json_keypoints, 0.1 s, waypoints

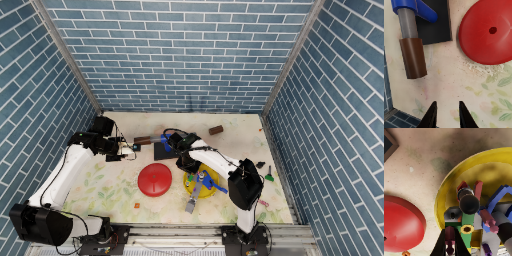R 252 -56 115, 3 -1 -100, -46 -89 0, 10. L 299 235 205, 36 -22 -91, -93 -5 -36, 26. Camera -108 -59 899, 63 -1 -78, 0 -100 2
{"right": {"points": [249.4, -54.9, 235.4, 259.3, -43.2, 115.5, 245.5, -69.6, 115.5]}, "left": {"points": [256.5, 261.4, 314.5, 277.7, 234.4, 197.2, 321.0, 236.5, 213.7]}}

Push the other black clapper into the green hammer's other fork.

{"right": {"points": [247.1, -52.6, 235.4, 255.5, -46.0, 115.5, 246.4, -63.8, 115.6]}, "left": {"points": [256.6, 261.7, 314.7, 276.8, 234.4, 197.1, 321.8, 236.7, 214.1]}}
